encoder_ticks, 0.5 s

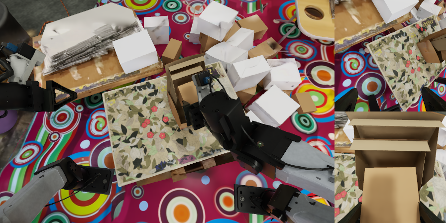R joints 54 76 44 -8 21 15, 265 -43 153, 71 37 -60, 48 -88 2, 72. L joints 29 61 63 -77 34 25, 211 320 213, 45 -40 -80, -10 -91 40, 91. Camera 52 12 613, 34 5 -94, 11 -99 -2
2668,2907,2543,1959,2293,2224,72,2381,2746,2760,1169,2438,2334,91

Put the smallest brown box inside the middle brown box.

2671,2926,2525,1999,2301,2240,71,2381,2746,2760,1169,2438,2334,92
